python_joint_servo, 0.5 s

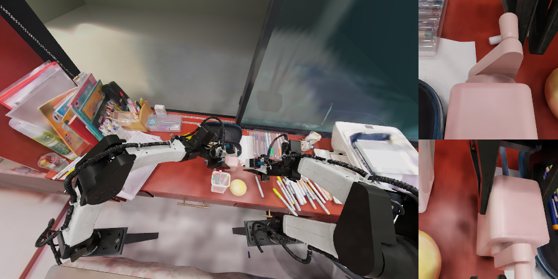R joints -15 80 33 -36 -53 -100, 234 -252 76, 27 76 -59, 96 -15 25, 13. L joints -51 133 92 -4 38 32, 273 -180 54, -14 -81 -57, -99 17 1, 49. Camera 17 -62 637, 55 -6 -83, -5 -100 4
right.servo_j([-0.257, 1.400, 0.579, -0.636, -0.931, -1.742])
right.gripper.move(0.013)
left.servo_j([-0.898, 2.324, 1.605, -0.077, 0.664, 0.559])
left.gripper.move(0.049)

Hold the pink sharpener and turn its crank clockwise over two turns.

right.servo_j([-0.231, 1.587, 0.812, -0.627, -0.937, -1.732])
right.gripper.move(0.012)
left.gripper.move(0.037)
